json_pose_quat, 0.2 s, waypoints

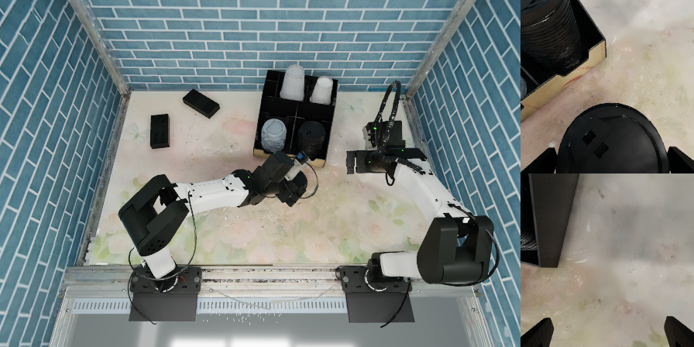R 334 -289 122, 48 2 -87, 5 -100 0, 94. L 277 -66 105, 43 -56 -70, -79 -61 0, 91. Camera -139 46 936, 47 -1 -88, 0 -100 1
{"right": {"position": [0.334, -0.289, 0.122], "rotation": [0.007, -0.968, -0.022, -0.250], "gripper": 0.094}, "left": {"position": [0.277, -0.066, 0.105], "rotation": [0.170, 0.829, -0.405, 0.345], "gripper": 0.091}}

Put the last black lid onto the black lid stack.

{"right": {"position": [0.334, -0.290, 0.122], "rotation": [0.007, -0.968, -0.021, -0.250]}, "left": {"position": [0.309, -0.072, 0.124], "rotation": [0.152, 0.847, -0.383, 0.337], "gripper": 0.088}}
